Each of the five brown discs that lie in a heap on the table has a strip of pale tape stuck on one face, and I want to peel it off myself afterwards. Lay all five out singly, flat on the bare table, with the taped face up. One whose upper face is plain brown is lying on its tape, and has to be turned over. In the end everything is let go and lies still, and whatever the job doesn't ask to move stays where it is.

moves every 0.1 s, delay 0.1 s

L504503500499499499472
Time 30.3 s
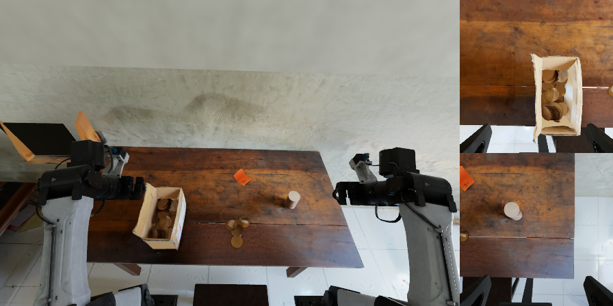C547 R599639332500589546600500499095 L422638335501588547600498501094

L508506500497498499472
L519514500494496498485
L527521500492493497500
L532527500491491496500
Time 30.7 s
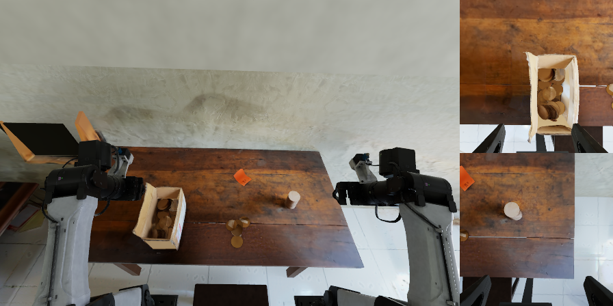C547 R599639332500589546600500499095 L428642335503590543600496500067

L531528501492489496500
L530526504493488497500
L519516505497490498500
L520516506497490498500
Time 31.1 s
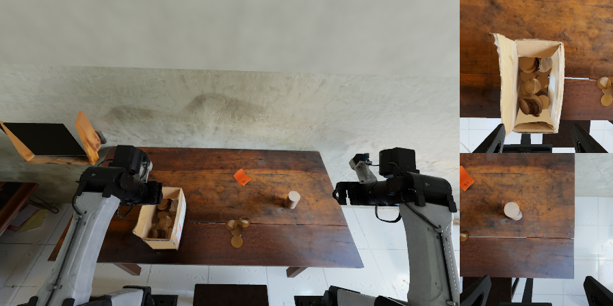C547 R599639332500589546600500499095 L438650334504594534600494504067

L523519505497490498500
L531524504495490498500
L524520504496492498500
L523520505496491498500
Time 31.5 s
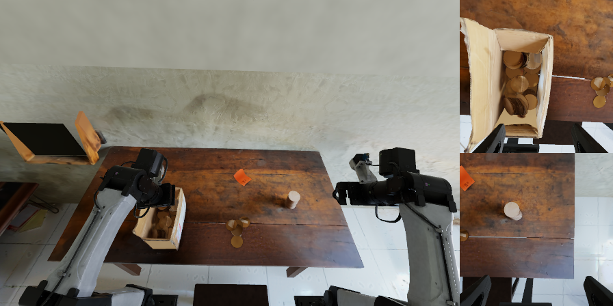C547 R599639332500589546600500499095 L449658335505596528599492510067

L525520505497490498500
L531525504496491498500
L526521504496492499500
L524521504496491499500
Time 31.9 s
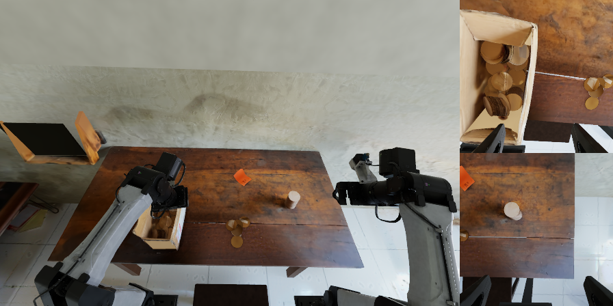C547 R599639332500589546600500499095 L458665335506597523598491515067

L526521505496491498500
L532525503495491498500
L525521502496492499500
L526521502496492498500
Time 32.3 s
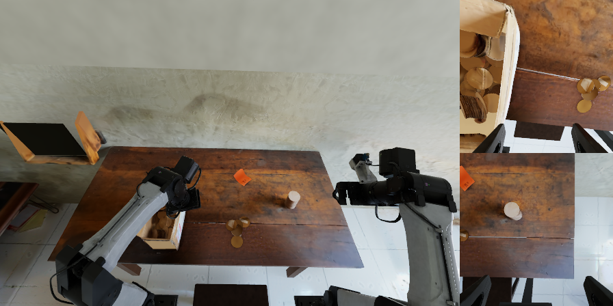C547 R599639332500589546600500499095 L467672336506598518597491521067

L528522502495492498500
L534526502494492497500
L528522501494493498500
L529520502495493497500
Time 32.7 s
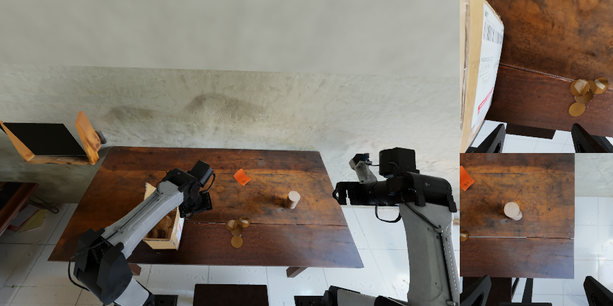C547 R599639332500589546600500499095 L474678336506599514596491526067

L531518502496492496500
L537521502495492496500
L531516503496493496500
L532516504495493496500
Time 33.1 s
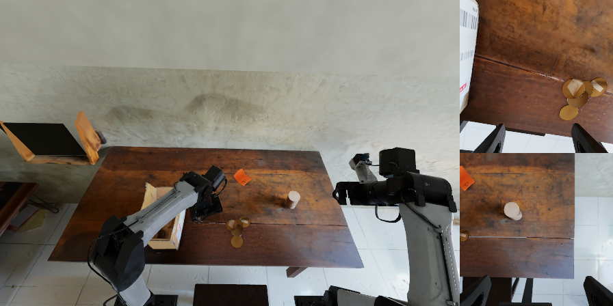C547 R599639332500589546600500499095 L483686336507599508595491531067

L533516504495492495500
L536518503494493495500
L534520500493493496500
L530517500492492496500
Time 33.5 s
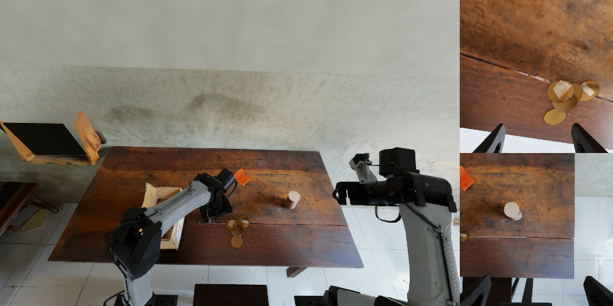C547 R599639332500589546600500499095 L494694337510599502592490537067

L525512501493492496500
L519507501495494497500
L515506499495495497500
L513506498495495498500
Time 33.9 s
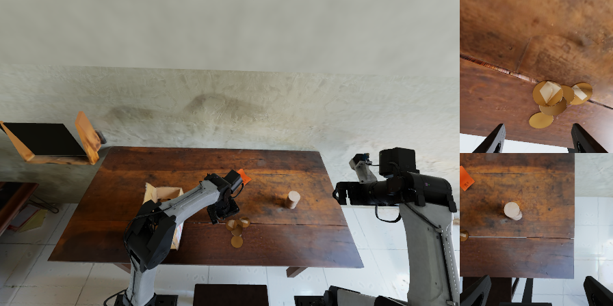C547 R599639332500589546600500499095 L500698338513599499590489542067

L511508498495496498500
L510508498495496499500
L509507498495497499500
L509506498495497499500
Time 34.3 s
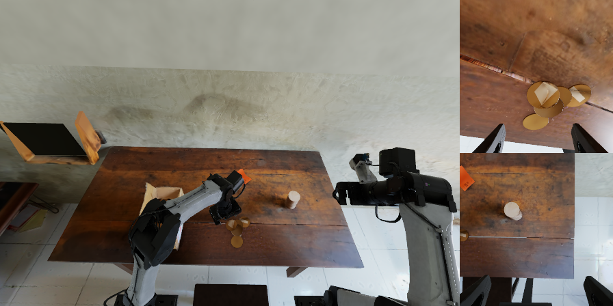C547 R599639332500589546600500499095 L502701338514599496588489546067

L508507498495497499500
L506506498496497499500
L505504498497498500500
L504502498
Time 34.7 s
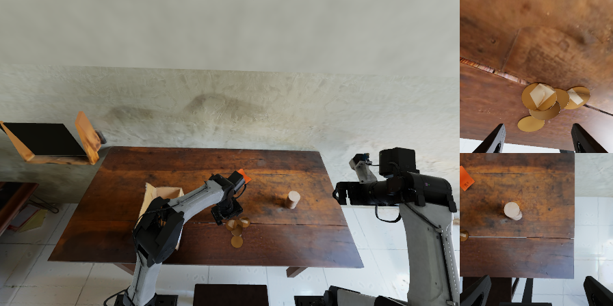C547 R599639332500589546600500499095 L504702338516598494587489548067

L503502498
L502502498
L502501498
L502501498
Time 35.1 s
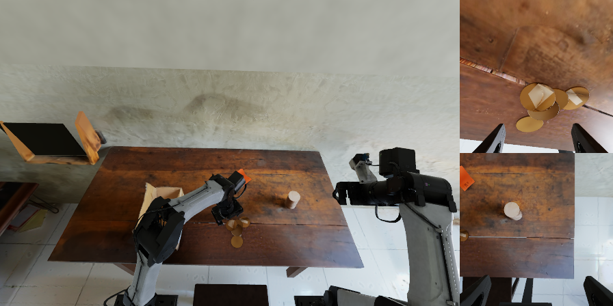C547 R599639332500589546600500499095 L504702338516598494587489548067

L500500497
L499500497
L498500498
L498500499
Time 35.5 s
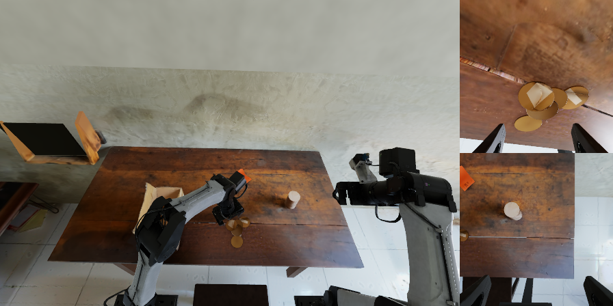C547 R599639332500589546600500499095 L505703338516598493587490549067

hold
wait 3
L501507500
L502514500
L503520500
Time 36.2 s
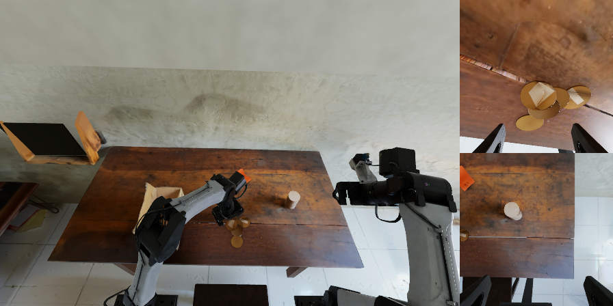C547 R599639332500589546600500499095 L505703338516598492587490549067

L502524499
L501522498
L502519498
L502515499
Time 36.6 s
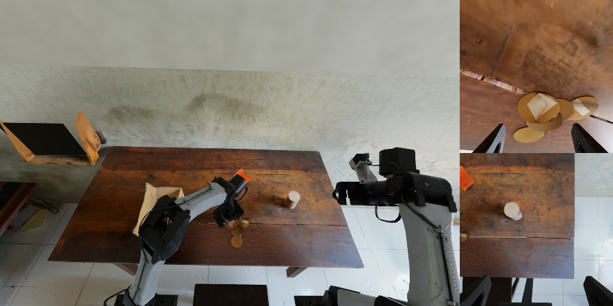C547 R599639332500589546600500499095 L505708338516598492587490549067

L502514498
L501514497
L500514497
L500515497
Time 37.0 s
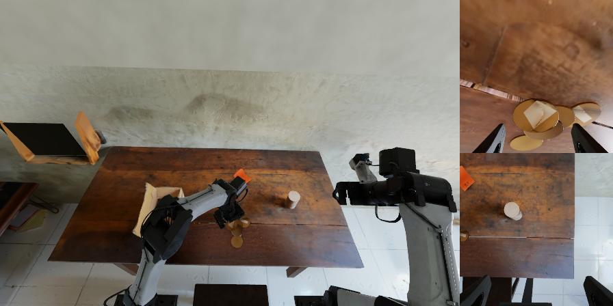C547 R599639332500589546600500499095 L506711338516598493587489549067

L500512497
L499510497
L499507497
L498506497
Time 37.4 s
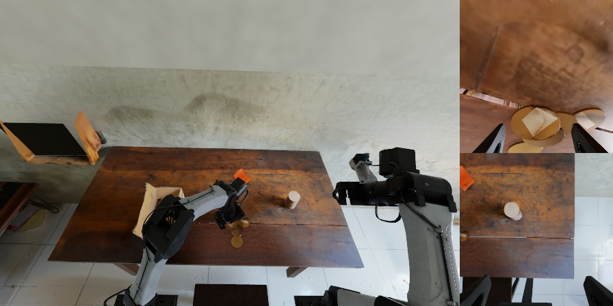C547 R599639332500589546600500499095 L506713338516598493587489549067

L498506496
L498506496
L498505497
L500502499
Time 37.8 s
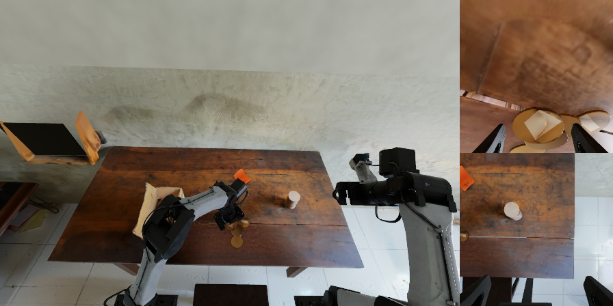C547 R599639332500589546600500499095 L506714337516598492587490549067

hold
hold
hold
L499501500500500500475
L499501499500500500475
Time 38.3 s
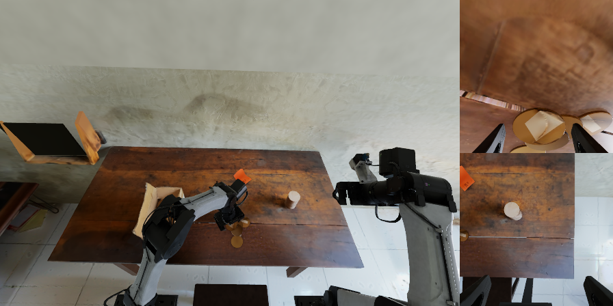C547 R599639332500589546600500499095 L506714337516598492587490549055

L500500500500500500487
L500500499500500500494
L500500499500500500494
L500500500500500500494
L500500500500500500504
hold
L502489502502500498500
L504478504504500496500
L504468504506500494500
L505459505508500493500
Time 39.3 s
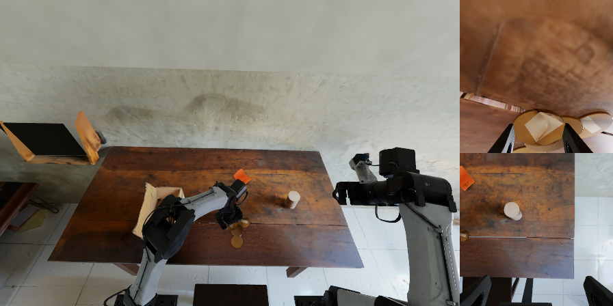C547 R599639332500589546600500499095 L506714337516598493587489549048

L493463497508500496500
L480472489507500500500
L469485480505500504500
L466495481505500507500
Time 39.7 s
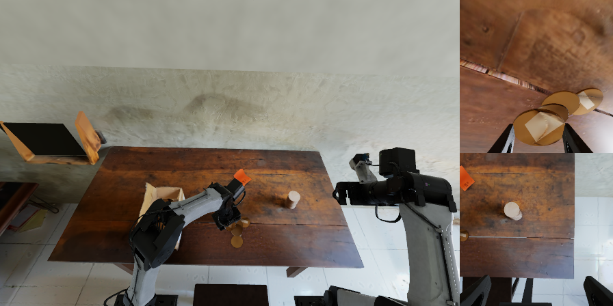C547 R599639332500589546600500499095 L501708332517598495587488548048

L469497485505500507500
L474498490506500507500
L480496494506500505500
L486494499507500504500
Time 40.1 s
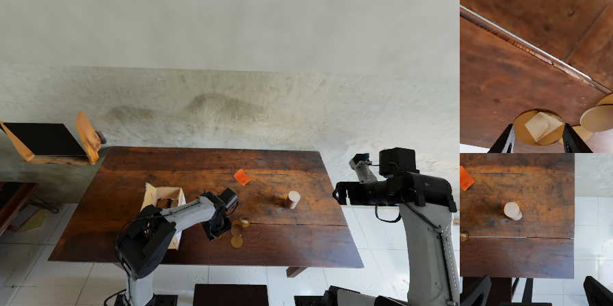C547 R599639332500589546600500499095 L491711324508600495588496548048

L491495502506500503500
L494497505506500503500
L496499506506500503500
L497499506505500504500
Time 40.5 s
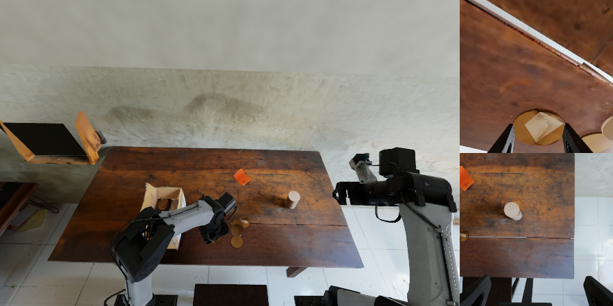C547 R599639332500589546600500499095 L489713323504600496588499548048

L498500506504500503500
L498502506504499502500
L498504506503499502500
L498505505503499502500
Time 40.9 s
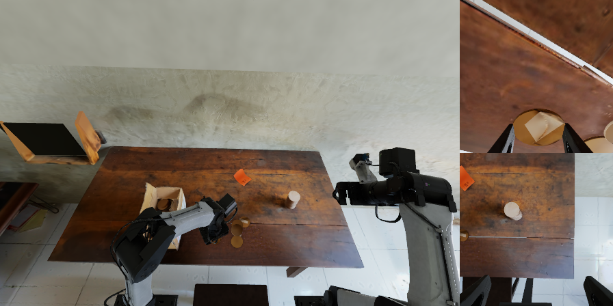C547 R599639332500589546600500499095 L489714323502600498588499548048

L498504505
L499502505
L499500505
L499499505
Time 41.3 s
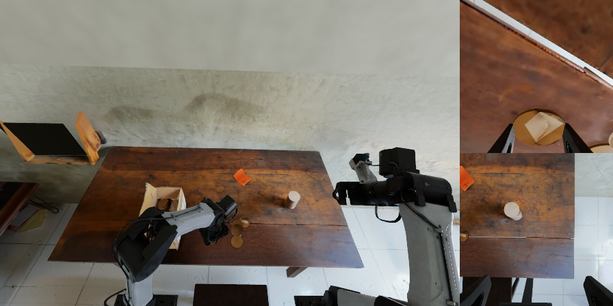C547 R599639332500589546600500499095 L489715323502600499588499548048

L498499505
L498499505
L499499505
L499499505
L499499504
L500499503
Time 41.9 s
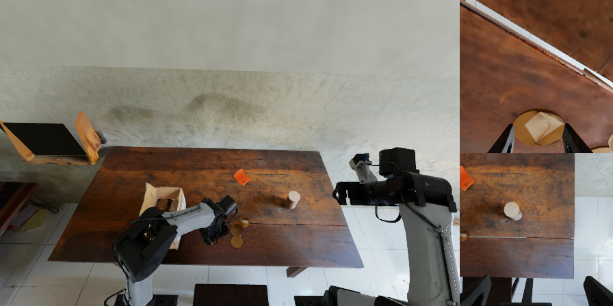C547 R599639332500589546600500499095 L488715323500600500588500548048

L501499502
hold
hold
hold
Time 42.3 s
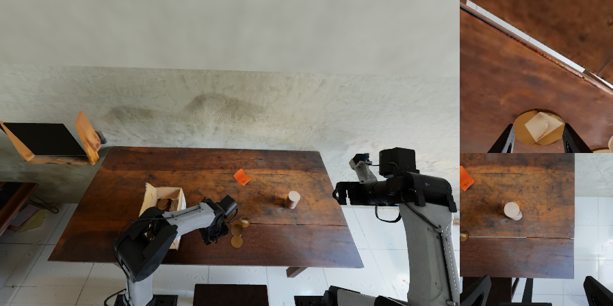C547 R599639332500589546600500499095 L488715324500600501588500548048

hold
hold
L501499500499501499518
L501499500499501499518
L501499499499501499512
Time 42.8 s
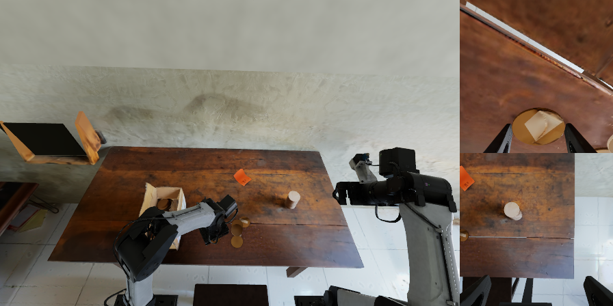C547 R599639332500589546600500499095 L488715324500600501588500548059

L501500498
L500500498
L500500498
L502492500501500498500
L504484503504500496500
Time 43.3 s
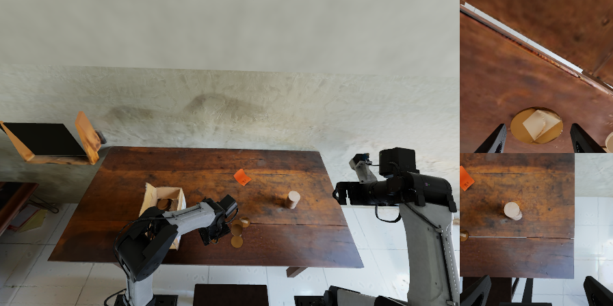C547 R599639332500589546600500499095 L489715324501600500588499548065

L506476505506501494500
L509468507508502493500
L516470509506508494500
L521477509504513496500
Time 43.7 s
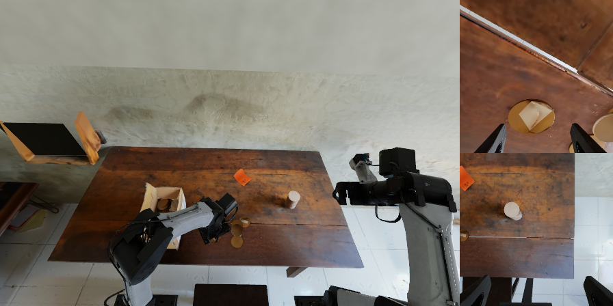C547 R599639332500589546600500499095 L490711325504600504588494547065

L531484509501518498500
L533493505499521501500
L525500501498517502500
L519501499497515503500
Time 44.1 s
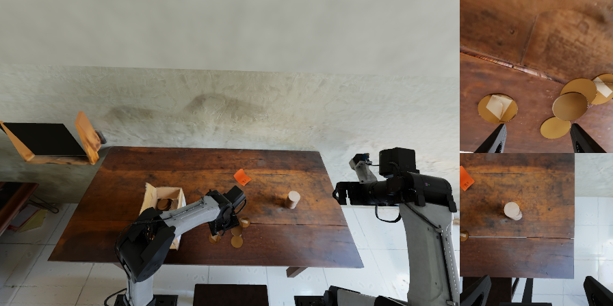C547 R599639332500589546600500499095 L502705331509599506595490530065

L515499499497514503500
L518498501498513502500
L515499499498512502500
L511501497498511502500
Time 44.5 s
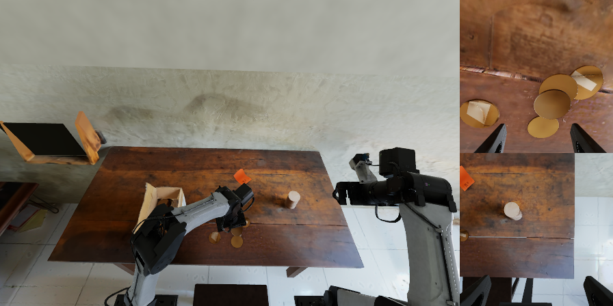C547 R599639332500589546600500499095 L507705332508600504598491518065

L508503498498510502500
L508504499499510502500
L508504499499509501500
L507503498499507501500
